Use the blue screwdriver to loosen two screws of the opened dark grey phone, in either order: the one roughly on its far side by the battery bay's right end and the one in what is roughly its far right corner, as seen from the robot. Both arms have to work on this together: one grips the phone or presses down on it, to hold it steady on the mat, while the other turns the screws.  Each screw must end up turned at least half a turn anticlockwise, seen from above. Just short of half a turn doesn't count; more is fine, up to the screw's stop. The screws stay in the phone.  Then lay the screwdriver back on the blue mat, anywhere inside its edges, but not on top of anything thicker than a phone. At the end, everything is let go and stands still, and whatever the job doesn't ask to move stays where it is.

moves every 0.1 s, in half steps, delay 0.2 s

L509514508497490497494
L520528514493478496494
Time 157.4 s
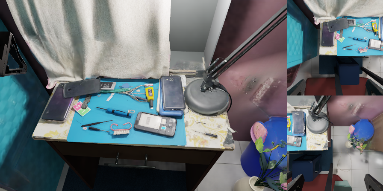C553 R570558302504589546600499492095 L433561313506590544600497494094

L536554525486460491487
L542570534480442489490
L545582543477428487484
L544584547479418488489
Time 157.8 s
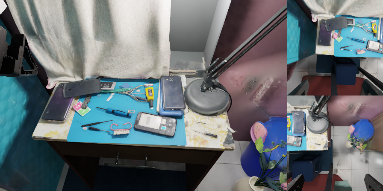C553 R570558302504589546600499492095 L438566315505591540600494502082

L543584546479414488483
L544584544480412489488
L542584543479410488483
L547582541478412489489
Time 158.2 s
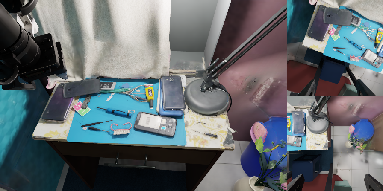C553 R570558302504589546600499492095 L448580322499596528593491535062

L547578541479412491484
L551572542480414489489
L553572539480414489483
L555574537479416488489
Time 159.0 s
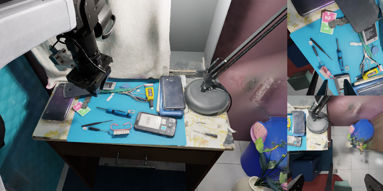C553 R570558302504589546600499492095 L465609337498600504542497591025

L519552502496488499500
L509542495494494501500
L505530491493496502500
L501522486490496502500
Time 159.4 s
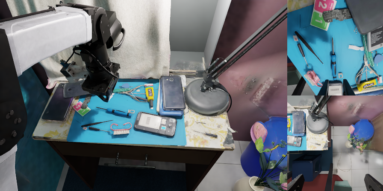C553 R570558302504589546600499492095 L469618340500600503532497595023

L500518482490498502500
L498518477487498503500
L498516477487500503500
L496516476487500503500
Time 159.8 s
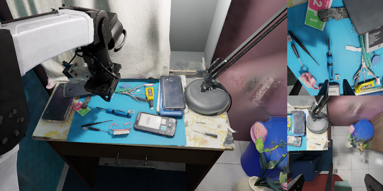C553 R570558302504589546600499492095 L469619342501600505530495595023

L496514476487500503500
L498510480490500502500
L499504486493500502500
L498502493
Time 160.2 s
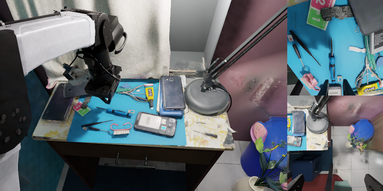C553 R570558302504589546600499492095 L469621340500600501530499595023

hold
hold
hold
hold
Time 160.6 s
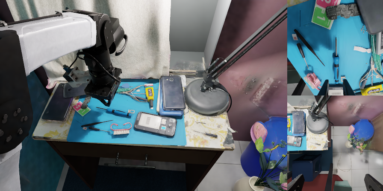C553 R570558302504589546600499492095 L469622339500600499530501595023

hold
L497510503502498501500
L497522503502496501500
L496536505503494500500
L495542509503494500500
L497532513504496498500
L500526516507496498500
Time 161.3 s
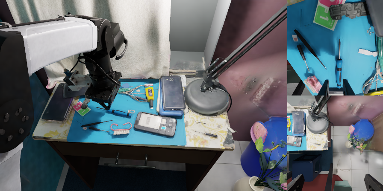C553 R570558302504589546600499492095 L469625337499600497529503596023

L500522516507498498500
L500522513507498498500
L501516514506498499500
L500516513
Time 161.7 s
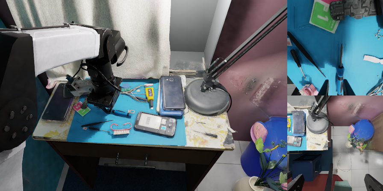C553 R570558302504589546600499492095 L469630337499600497528503596023

L500516513
L498516512
L500514510
L500512510
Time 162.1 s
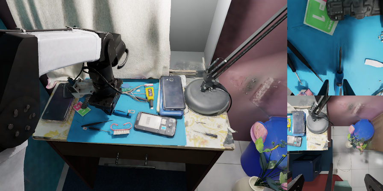C553 R570558302504589546600499492095 L469632338499600497528503596023

L500508510
L498506509
L498502509
L499502507
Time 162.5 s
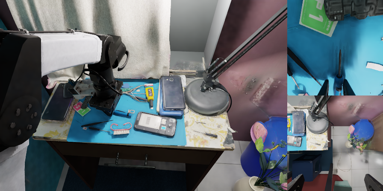C553 R570558302504589546600499492095 L469634338499600498528503596023

L499502507
L499502507
L498502506
L496502505
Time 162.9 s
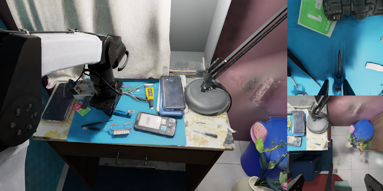C553 R570558302504589546600499492095 L469634338499600498528502596023

L497500503
hold
hold
hold
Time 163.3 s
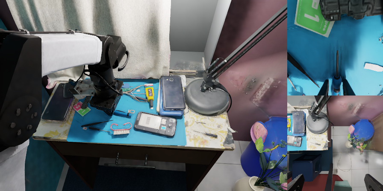C553 R570558302504589546600499492095 L469634339500600499528501596023

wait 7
L500500500500500500495
L500500500500500500495
L500500500500500500492
L500500500500500500492
L500498500500500500492
L500500500500500500494
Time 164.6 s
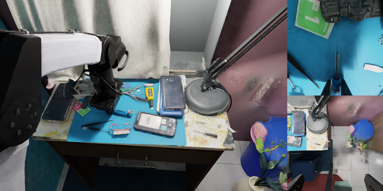C553 R570558302504589546600499492095 L469634339499600499528501596015

L500500500500500500495
L500500500500500500495
L500500500500500500495
R486510504495506509495 L500490500500500500506
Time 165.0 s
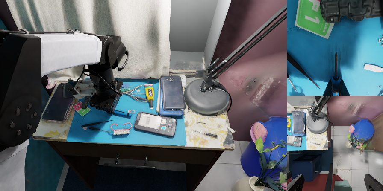C553 R570558302504589546600499492095 L469634339499600499528501596012

R473520511490512518495 L500480497
R449540520480522533492 L500454497
R431554526473530545492 L501428496
R417564528467538556492 L529414490498500483500
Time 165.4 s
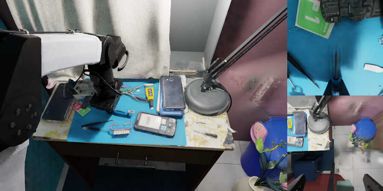C553 R568560303502589545599503490089 L469634338499600499528502596012

R410564524465544562492 L553410479496498468500
R407564522462546565492 L579416467493498452500
R404564522462548565492 L597422461491498445500
R403562526464548566492 L608428460490498440500
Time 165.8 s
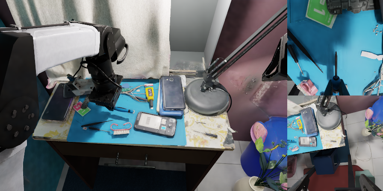C553 R557569309486594532593523472078 L471628337505600495527503596012

R402558531465546564492 L614432459488500436500
R401554535466546566492 L619434456488500436500
R401552538466546566492 L618434455488500433500
R405548536468542564492 L614434459491498436500
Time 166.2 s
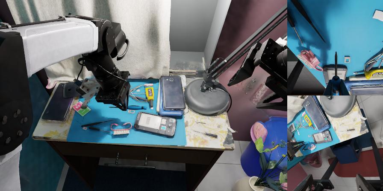C553 R544581313465591520575540447067 L483622333528595489525503597012

R413542537470540558492 L608432467491498438500
R424530533475534552492 L593434476496498445500
R435524529479528545492 L583436481497500451500
R450514523484520536492 L567442482500500459500
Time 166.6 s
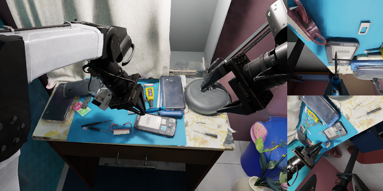C553 R531590317444582515549547427055 L496619327551584483524505597012

R460508517487514528492 L554444488502502466500
R472504508492508519492 L540448489503502474500
R480502502494504513492 L532450493505502478500
R484500497495502509492 L525454492504502483500
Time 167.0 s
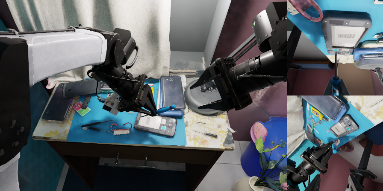C553 R525593321435574517534549419044 L503617325562576481523505597012

R487500494494500508494 L522456492506504484500
R488500493495498506500 L520458491504504485500
R489500491495498506500 L520458491506504487500
R491502492493498505500 L518464491505504488500
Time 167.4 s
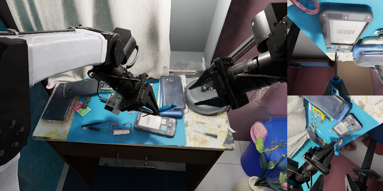C553 R524593322433572519531549419035 L504616325564575482523505597012

R494502492495500503500 L512476495505502491500
R497504495 L505492497
R498504496
L499504502
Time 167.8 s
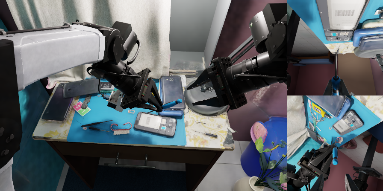C553 R523593321432571517530549418035 L507610324568572483524500597012

hold
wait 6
R492510504
R482518506
R465532510500500497500
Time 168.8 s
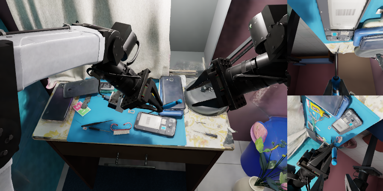C553 R523594321431571516530548417035 L507611324568571483524500597012

R462538518
R469532521507502495500
R478528526507504495500
R484520528509506495500
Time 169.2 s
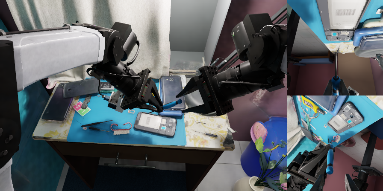C553 R516599319431571512532545416035 L507611324568571483524500597012

R486520527508506496500
R489518522508504496500
R492514522508504496500
R495512522508504496500
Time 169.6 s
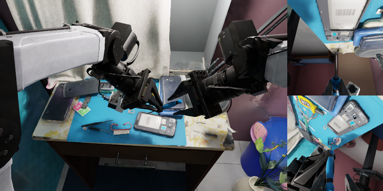C553 R513603320431571513531545416035 L507611324568571483524500597012

R493512521507504495500
R495514519507504495500
R496512517507502495495
R497510516507502495495
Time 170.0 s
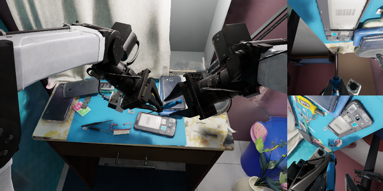C553 R511605322431571514531546417035 L507611324568571483524500597012

R500506516507502495500
R503504515505502497500
R504502514505504497470
R505502512505504497470
